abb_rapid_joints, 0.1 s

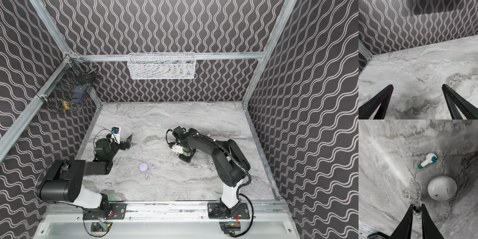R joints 38 104 71 -56 1 -24, 259 -112 35, 0 -1 -100, 88 -48 1, 15. L joints -1 88 19 53 12 7, 386 268 105, 94 -20 -28, -23 -97 -8, 90. Camera -107 -75 875, 62 1 -79, 0 -100 -1
T_ROB_R: MoveAbsJ [38.0,104.4,70.6,-55.8,0.7,-24.4], vmax, fine, tool0;
T_ROB_R: g_MoveTo 15.2;
T_ROB_L: MoveAbsJ [-1.4,87.5,19.1,52.7,11.7,7.2], vmax, fine, tool0;
T_ROB_L: g_MoveTo 90.2;

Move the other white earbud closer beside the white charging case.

T_ROB_R: MoveAbsJ [37.5,105.8,70.7,-55.2,0.6,-25.9], vmax, fine, tool0;
T_ROB_R: g_MoveTo 0.0;
